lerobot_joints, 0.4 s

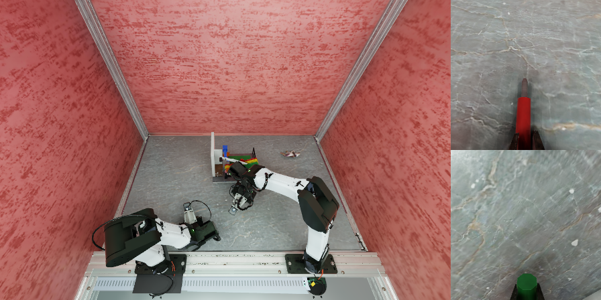R joints 45 110 79 -52 -6 -104, 258 -24 59, 2 16 -99, 51 85 15, 14. L joints -64 83 15 -10 -54 -75, 197 212 13, 78 25 -58, 30 -95 -1, 11. Camera -126 56 892, 64 -1 -77, 0 -100 1
{"right_j1.pos": 45.1, "right_j2.pos": 109.8, "right_j3.pos": 79.0, "right_j4.pos": -51.8, "right_j5.pos": -5.8, "right_j6.pos": -104.1, "right_grip.pos": 15, "left_j1.pos": -63.9, "left_j2.pos": 82.8, "left_j3.pos": 15.0, "left_j4.pos": -10.2, "left_j5.pos": -53.9, "left_j6.pos": -74.9, "left_grip.pos": 12}

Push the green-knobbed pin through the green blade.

{"right_j1.pos": 46.2, "right_j2.pos": 113.5, "right_j3.pos": 77.3, "right_j4.pos": -53.6, "right_j5.pos": -3.2, "right_j6.pos": -104.1, "right_grip.pos": 0, "left_j1.pos": -63.9, "left_j2.pos": 82.8, "left_j3.pos": 15.0, "left_j4.pos": -10.2, "left_j5.pos": -53.9, "left_j6.pos": -74.9, "left_grip.pos": 0}
